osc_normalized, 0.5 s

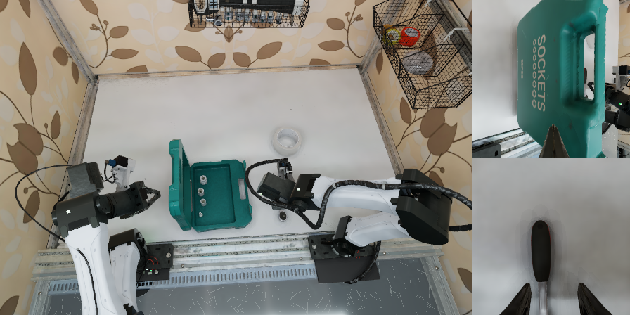R 164 -145 43, 44 -3 -90, 6 -100 6, 44. L 123 223 200, 45 -58 -68, 3 -75 66, 0. Camera -175 31 917, 49 -3 -87, -6 -100 0

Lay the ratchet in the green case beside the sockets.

[0.028, 0.000, -0.090, 0.007, 0.004, -0.004, 0.10, 0.000, 0.000, 0.000, 0.000, 0.000, 0.000, 1.00]
